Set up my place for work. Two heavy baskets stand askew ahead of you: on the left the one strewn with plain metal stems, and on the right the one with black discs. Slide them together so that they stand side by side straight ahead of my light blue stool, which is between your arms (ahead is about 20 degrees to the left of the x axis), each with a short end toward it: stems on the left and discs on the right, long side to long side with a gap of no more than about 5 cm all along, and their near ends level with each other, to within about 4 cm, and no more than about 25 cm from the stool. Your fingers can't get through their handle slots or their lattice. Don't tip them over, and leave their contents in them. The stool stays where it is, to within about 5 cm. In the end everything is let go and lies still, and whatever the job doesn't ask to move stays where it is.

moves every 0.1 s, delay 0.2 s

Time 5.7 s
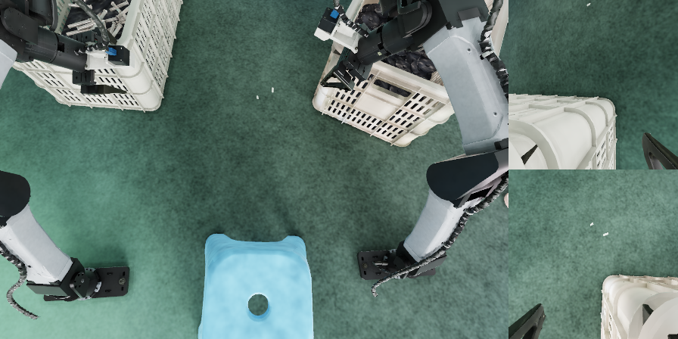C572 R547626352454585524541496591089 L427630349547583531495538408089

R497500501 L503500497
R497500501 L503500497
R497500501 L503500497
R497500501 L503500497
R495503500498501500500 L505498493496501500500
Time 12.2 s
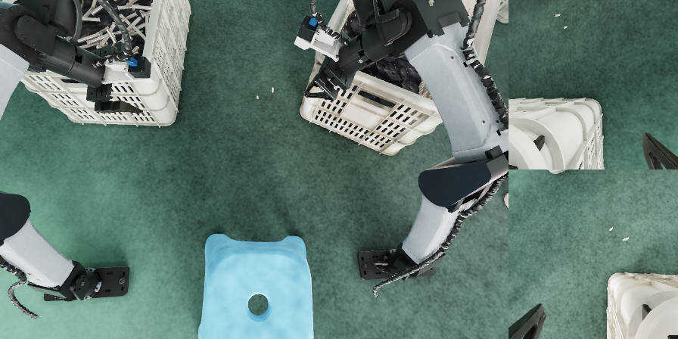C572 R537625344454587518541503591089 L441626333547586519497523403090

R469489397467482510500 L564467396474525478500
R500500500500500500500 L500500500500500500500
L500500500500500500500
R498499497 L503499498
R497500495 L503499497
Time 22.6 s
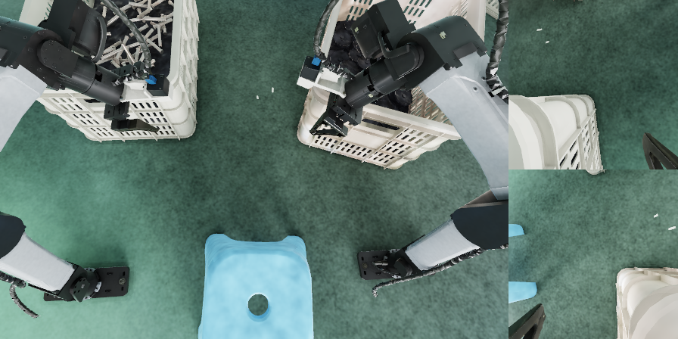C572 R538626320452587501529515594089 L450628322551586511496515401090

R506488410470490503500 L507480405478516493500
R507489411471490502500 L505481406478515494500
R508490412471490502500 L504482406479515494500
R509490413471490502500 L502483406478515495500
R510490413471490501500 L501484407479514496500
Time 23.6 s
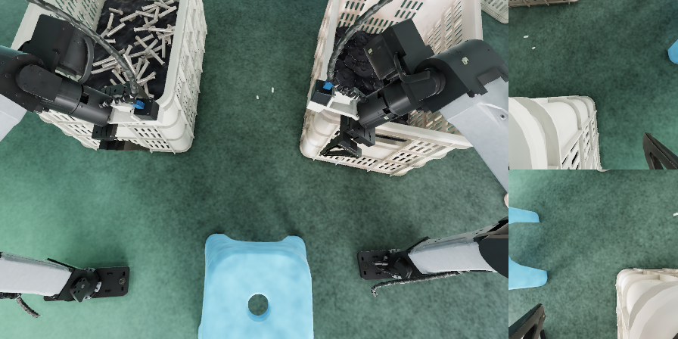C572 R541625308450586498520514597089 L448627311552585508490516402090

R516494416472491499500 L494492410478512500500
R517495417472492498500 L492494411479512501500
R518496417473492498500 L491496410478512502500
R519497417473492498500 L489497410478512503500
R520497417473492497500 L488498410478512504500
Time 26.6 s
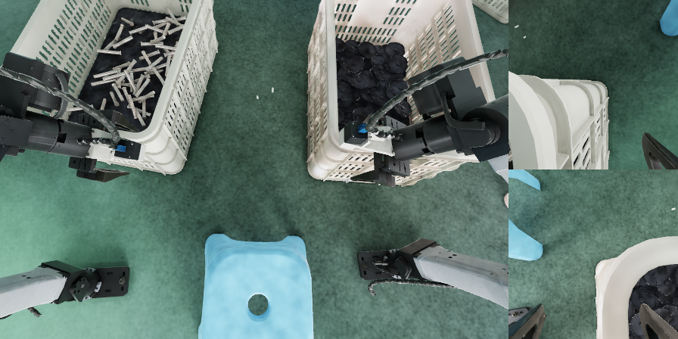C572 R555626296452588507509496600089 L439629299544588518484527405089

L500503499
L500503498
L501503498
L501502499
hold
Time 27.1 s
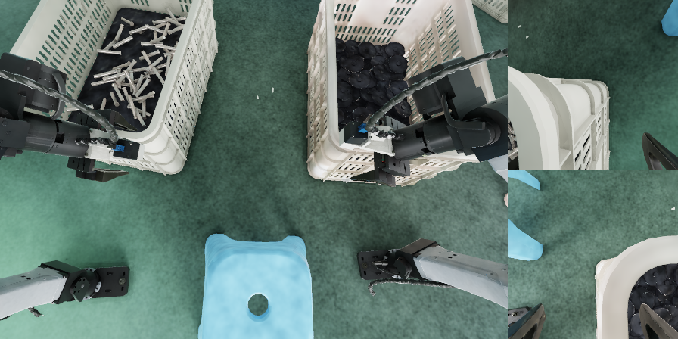C572 R555626296452588507509496600089 L438629299544588518485528405089

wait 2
R499480500508500504500 L501474500510501497500
R499459501517500508500 L502447501521501493500
R499441502525500512491 L502429502528501491491
R498430504529500514491 L502421504532501490491
R500445512522504511485 L500441512522497492485
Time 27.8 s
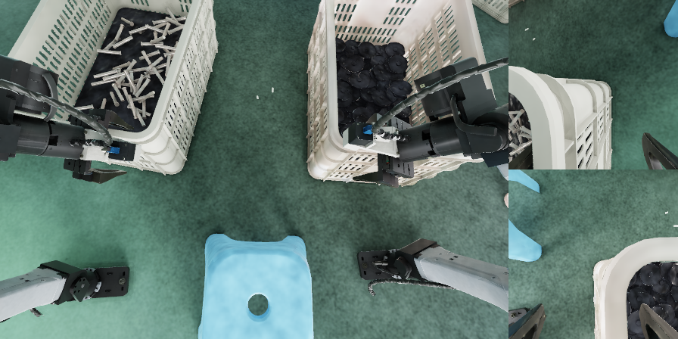C572 R556622296450585514509490599087 L438623298546585526486536408087

R503463521513508508490 L498464520511493493489
R513479539503517506495 L490479539501484491494
R523484553498525506500 L483485554495477489500
R536485565495533507500 L473486568492469485500
R545486569494538508500 L467486574490465482500
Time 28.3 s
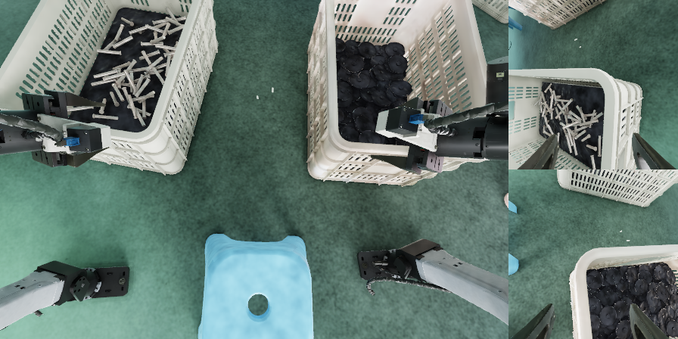C572 R560605301444575536522471593070 L436605304550573547499555416070

R556489568493541508500 L459488574490463480500
R563491566493542509500 L455490573490462479500
R571495561493543509500 L448494570491462478500
R576498556493543510500 L443496567492462477500
R583502549493543511500 L436499563494462476500
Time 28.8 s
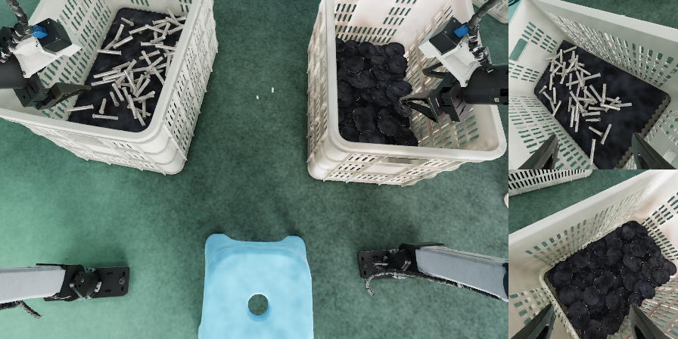C572 R581603327461576552566484573070 L419603331540571558548538421070

R588504544494543511500 L432501561495462476500
R587507534494541511500 L432504553496464477500
R583510527495538510500 L434507548497467478500
R563512517495529509500 L450510535497474482500
R546513512495522507500 L463510526498481486500
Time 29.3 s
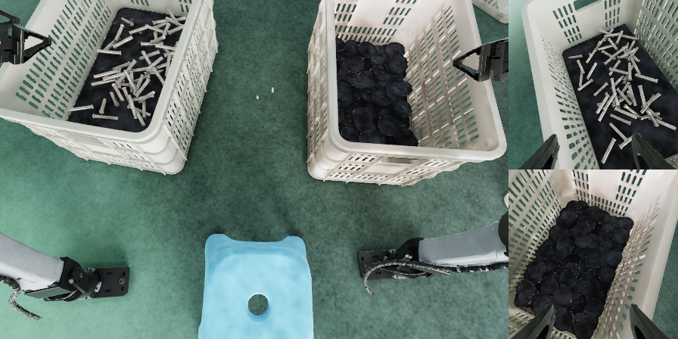C572 R616605344484578561596499527070 L391605354526568568588513454070

R524508508497513505500 L482505516500489492500
R511503506498508502500 L493499512502495496500
R504500505500504501500 L498496510503498498500
R502499505 L498496509
R503500505 L498497509
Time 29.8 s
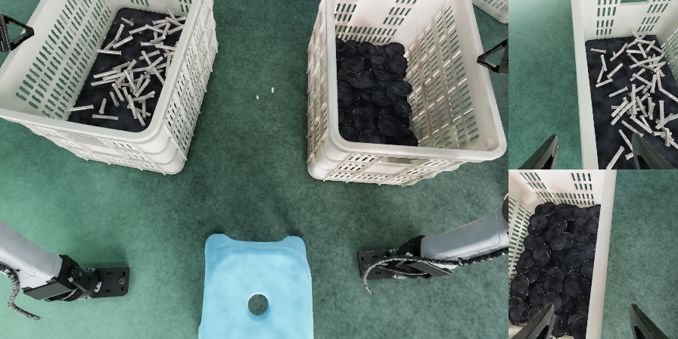C572 R630609347491580559600507505070 L379609359521568570596498473070

R502500506 L498497509503500501500
R502500505 L498498508
R502500505 L498500506
R503499504 L499502503
R502498503
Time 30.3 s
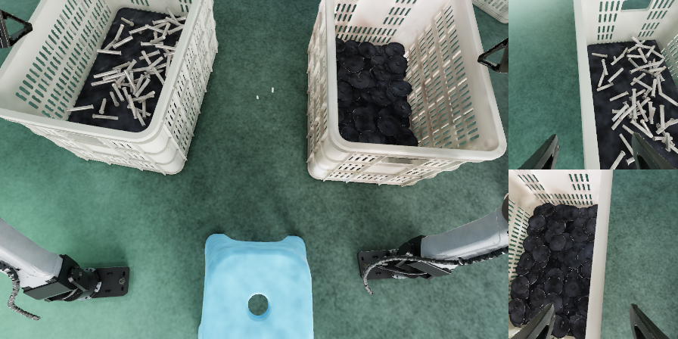C572 R631609347492581559600508503070 L379608361521567572596498473070

R501498502
hold
hold
hold
hold
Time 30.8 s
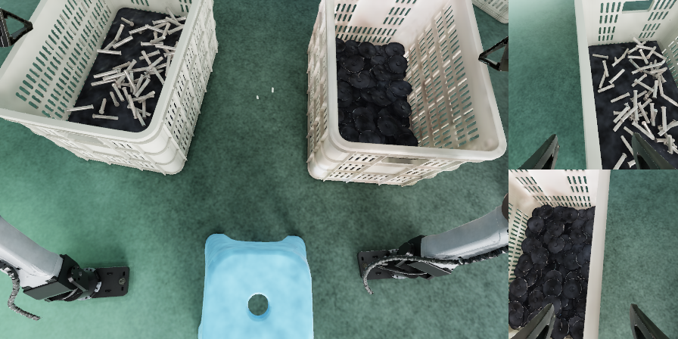C572 R631609348493580559600507502070 L379608362521566572596498473070

R499525499491500503500 L501521498493500498500
R498550499483500507500 L501542498486500496500
R490563499479500509483 L509554496482501495483
R479567496477500509483 L518560493478501494483
R474542493484499507487 L523540491484502495487
R476517494492498505500 L525518491490503496500
R479502495497497505500 L529504491495505496500
R478499495499496507500 L532499492496506494500
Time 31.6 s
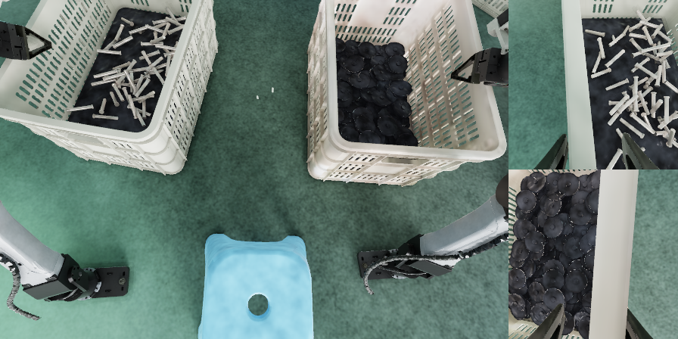C572 R627627349486589543599515501051 L382623362526576560596489473051

R466496496500493510500 L549496490497511491500
R455493497501489513500 L566493487497516488500
R445489497502487516500 L580490484497520485500
R435486498503484519500 L595487481497525482500
R428484498504482521500 L600486480497526481500
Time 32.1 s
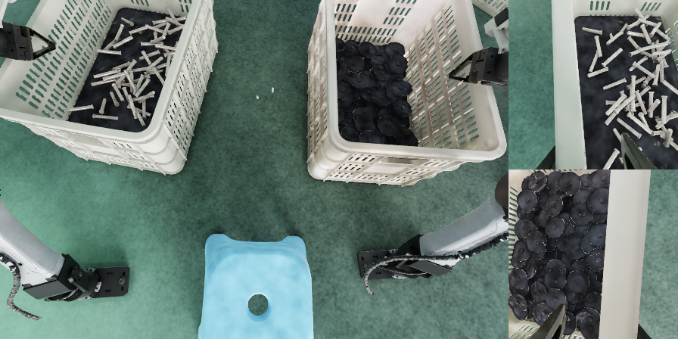C572 R627627349486589543599515501050 L383623362525576560596489474050

R421481497505480523500 L605485478497528480500
R414479497505478525500 L610484477497530479500
R407476497506476527500 L615482475497531477500
R400475498506475528500 L620481474497533476500
R393475500506474528500 L625480472497535475500
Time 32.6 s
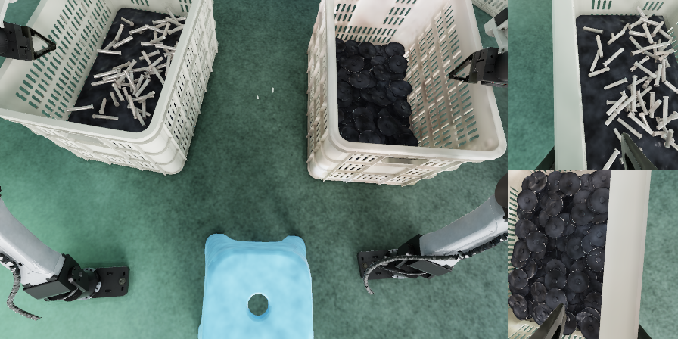C572 R627627349486589543599515501051 L383623362524577560596490474050

R386474502506473528500 L630478470497536473500
R382474504507472528500 L636477469497538472500
R380474504507472529500 L640475468497537472500
R382474504507472529500 L645474467496537472500
R384474503507473529500 L651473466496536473500
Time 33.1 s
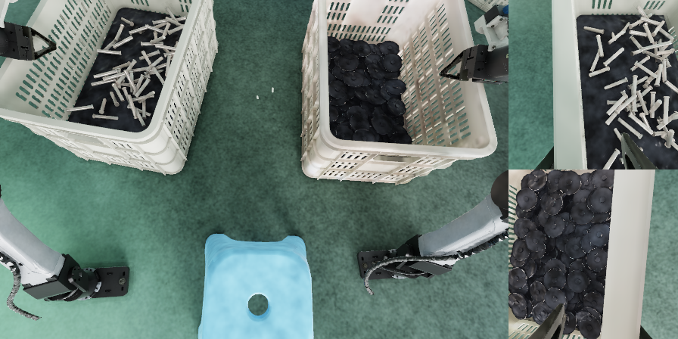C572 R621627351486590542599514502051 L383623362523577559596490475051

R387473503507473528500 L655472465496536472500
R389473503507473528500 L659470465496536471500
R390473504507473527500 L660470463496536470500
R389473505508473527500 L658469464497536470500
R389473506508473527500 L655468465498535470500
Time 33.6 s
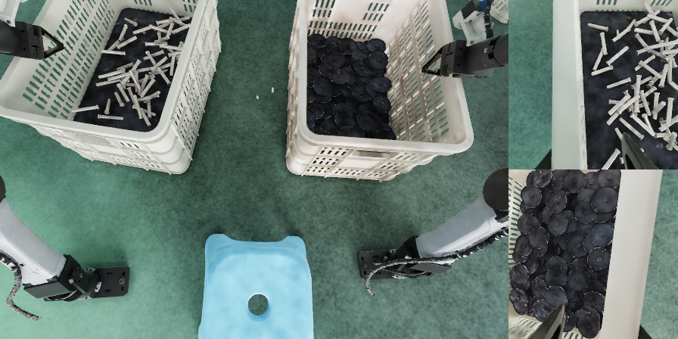C572 R610626353483590541599516506051 L388623362518579558598493479051

R390473506508473527500 L651467466499534470500
R390473507508473527500 L648464467500534471500
R390472507509473527500 L646464468501534471500
R389472506509473527500 L645462469502533470500
R389471505509472527500 L645461470503533470500
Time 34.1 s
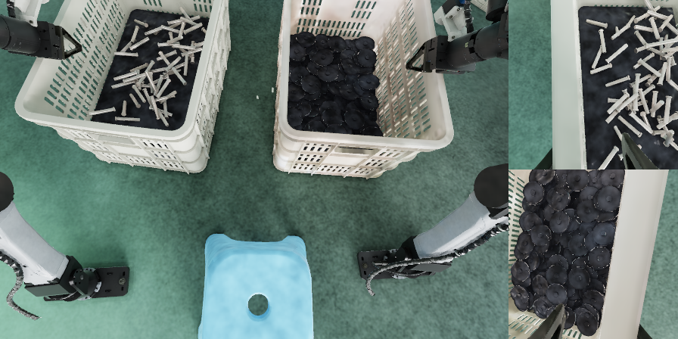C572 R600626355482590540598516509051 L398623361517581555598491483051

R388471506509472527500 L645460471504533470500
R387471505509472527500 L644459472505533470500
R387470504510472527500 L644458473506533469500
R387470503510472527500 L642456474507533469500
R387470503510472528500 L642455475508533469500
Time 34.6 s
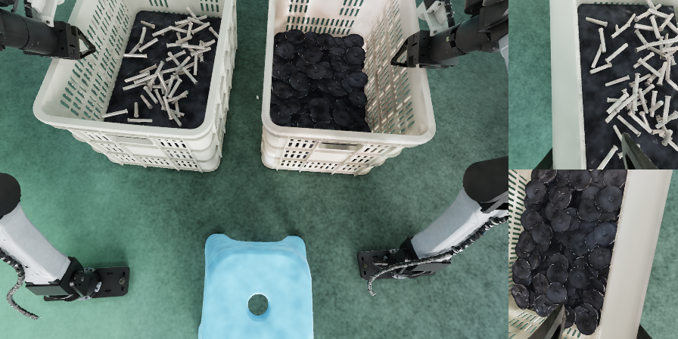C572 R591625358480590539598517511051 L406623360516583554599490487051

R387469503510471528500 L641454476509533469500
R386469502511471528500 L641452476510533468500
R385469501512471528500 L641451477510533468500
R384468500513471528500 L641450478511532468500
R383468500513470528500 L641449479512532468500
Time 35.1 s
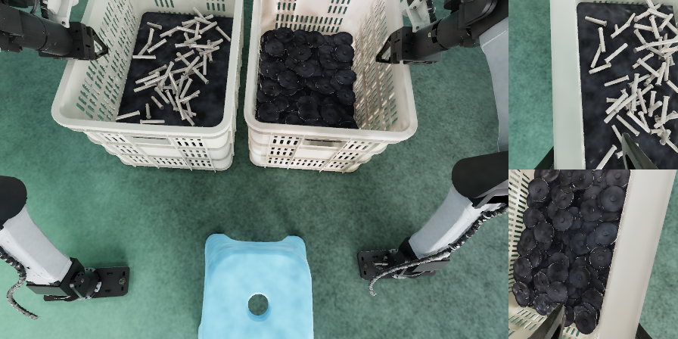C572 R582625360479590539597517514051 L413623359515583553599488491051

R383467500514470528500 L641447480513533467500
R391470501513472527500 L622458481509529471500
R397472502512473526500 L605469482506525475500
R457492507506488511500 L550497473493510488500
R516512512500505495500 L494525464481494501500
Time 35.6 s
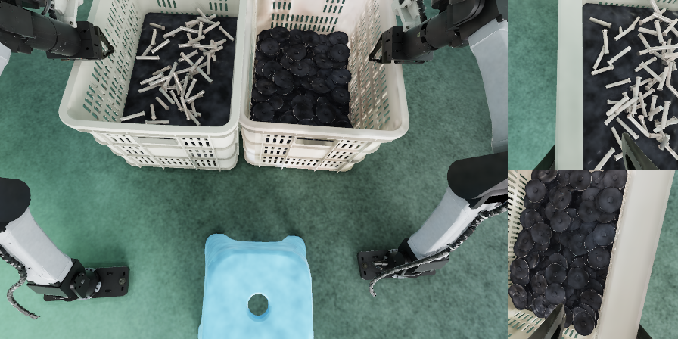C572 R579625360481590540598515513051 L415623359511583554599488497051

R513512512501504495500 L497524464481496501500
R509511511501503496500 L501522465482498500500
R504508505 L503509477490499500500
R503506501 L503509479491499500500
R502507499 L503509479491499500500
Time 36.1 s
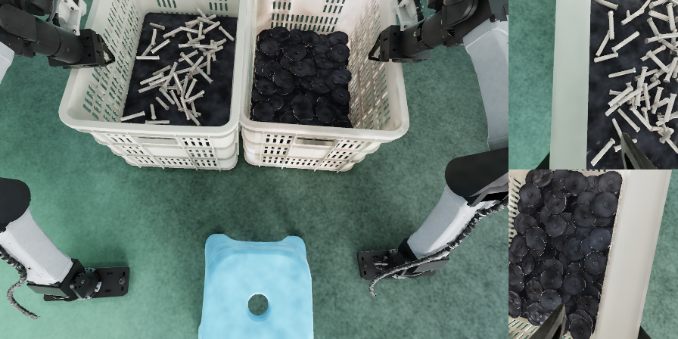C572 R580627363484589542599512511050 L415627355510587548599488501050

R502507498 L503509478490499500500
R501507498 L503508480491500500500
R501505498 L503508482492500501500
R500503499 L503507485493501500500
R500502499 L503506487494501500500
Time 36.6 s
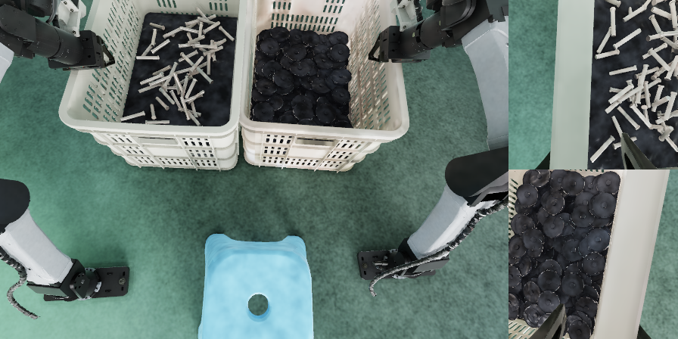C572 R580627363485590542599511511050 L415627354509588546599488503050

R500502499 L503506488494501500500
R500502499 L503506489494501500500
L503505491496501500500
L503504493497501500500
L503504494497501500500
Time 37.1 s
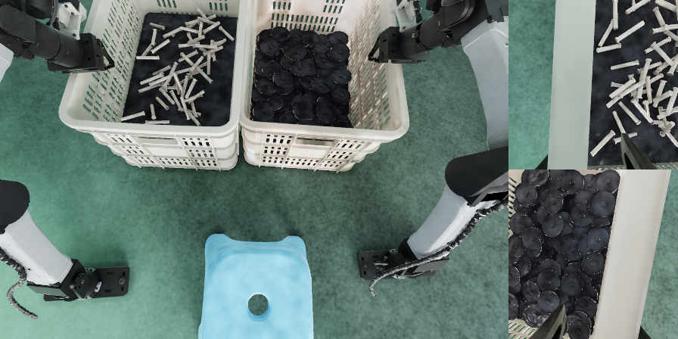C572 R580628363485590541599511511050 L415627352509589544599489504050

L503504496497501499500
L503503498
L503503498
L503503498
L503503499
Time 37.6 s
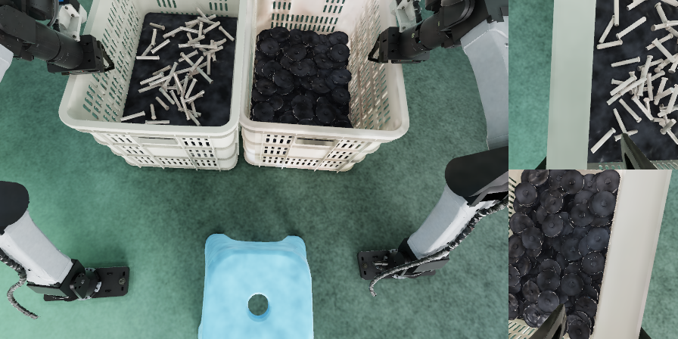C572 R580628363485590541599511511050 L415628351508590543599489504050

L503503499
L503502501
L503502502
L503502503
L503501505
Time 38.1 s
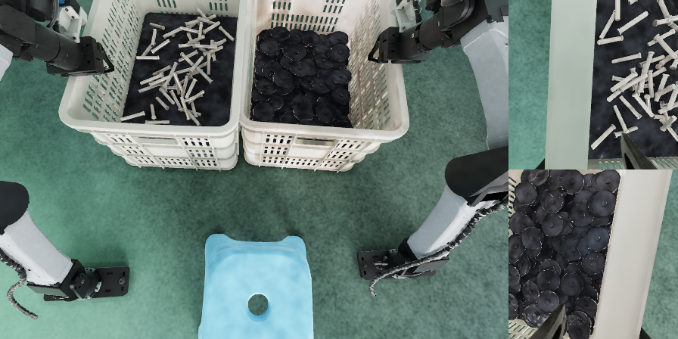C572 R580628363485590541599511511050 L415628349508591541599489504050

L503501505
L503501505
L503501505
L503501505
R505479499506501501540 L495478504509500499540
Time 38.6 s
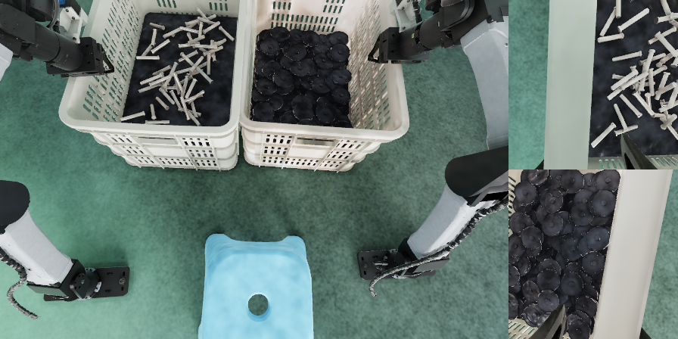C572 R580628363485590541599511511050 L415628349508591540599489504050

R511459497512502501540 L488456502515498498540
R513439495518502501525 L481436502523496500525
R514420494524502501500 L473415502530494503500
R519418487524502499500 L463409494531493507500
R525425481521502497500 L454414489529492510500
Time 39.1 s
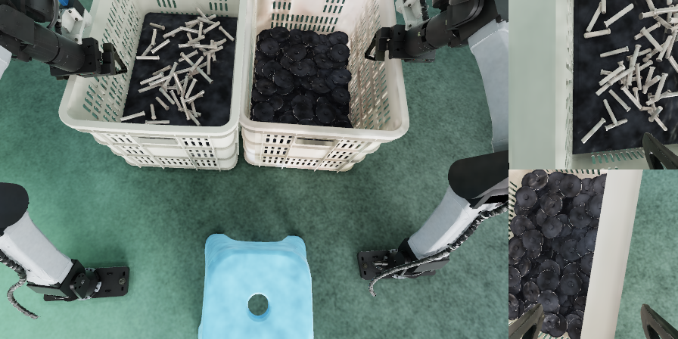C572 R582624362486588545599511509092 L418625347516590540598483500091

R535442472513502494500 L444433478520491513500
R540457463506503491500 L439450469513490516500
R535471461501502491500 L443465467507490517500
R527478462499501491500 L449473467505491517500
R515481473501499494500 L459476479507492514500
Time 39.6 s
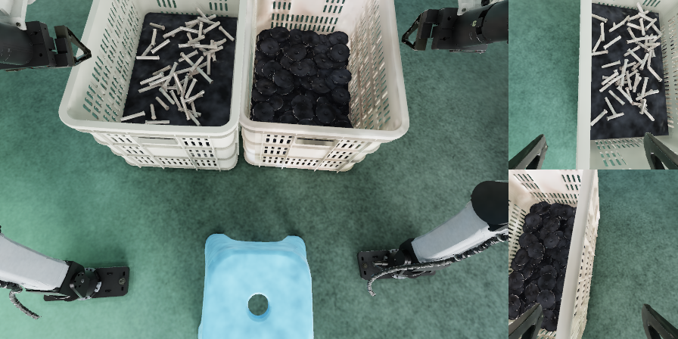C572 R593605354491581557600507505092 L410606338513583554599485500092

R508484482502498496500 L466477488508493512500
R504486489503498497500 L469476497510493511500
R503487492503498498500 L471475500511492510500
R503486493504499498500 L471475502512492510500
R503485494504499498500 L471475502512492510500
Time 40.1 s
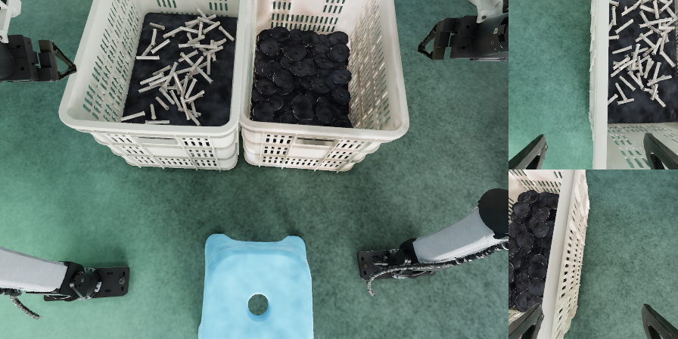C572 R598604348496584554600502504092 L406606331509586550599490500092

R502485495505499498500 L475476502511493509500
R501487496504499499500 L481480504509495507500
R501491499503500499500 L488489505505496505500
R500496501 L493496505503498503500
R500500503 L497498504
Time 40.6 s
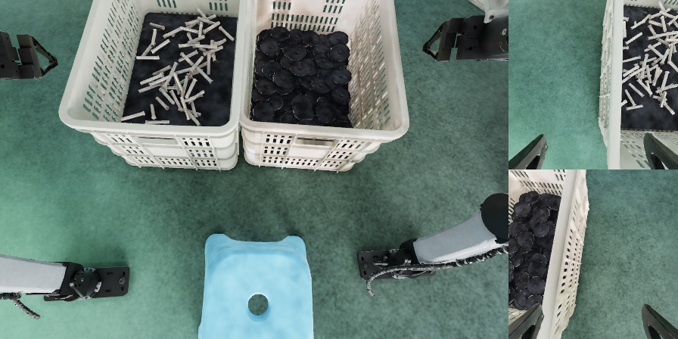C572 R599600346496582557600500506092 L400600330500582558600496505092

R500501503 L499500503
R499501503
R499501502 L501502500
R499501502 L501502499
R499501502 L502502499
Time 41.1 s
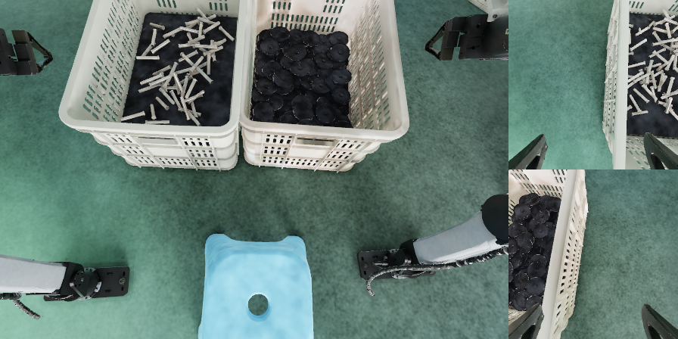C572 R599600346497582557600500505092 L399599332497580560600498506092

R499501502 L501502499
R500501502 L501502499
R500502502 L501502499
R500502502 L501502499
R499502502 L501502499
R500502502 L501502499
R500502502 L500502499
L500502499
L501502499
L501502499
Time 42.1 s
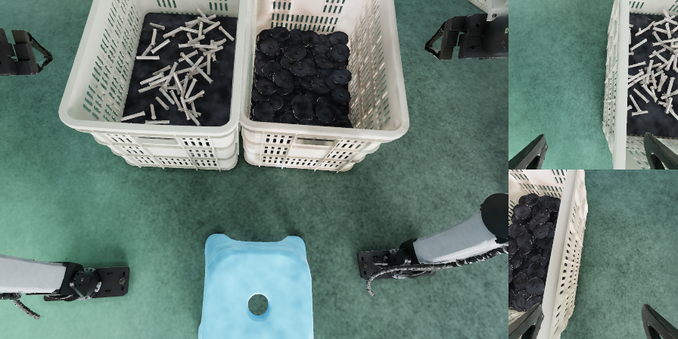C572 R599600346497582557600500505092 L399599332497580560600498506092

hold
hold
hold
hold
hold
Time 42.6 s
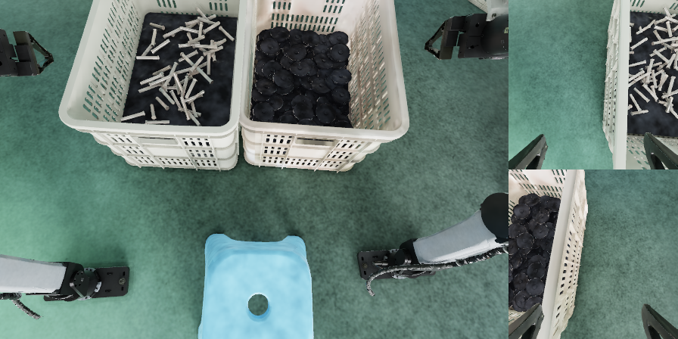C572 R599600346497582557600500505092 L399599331497580559600498506092

done
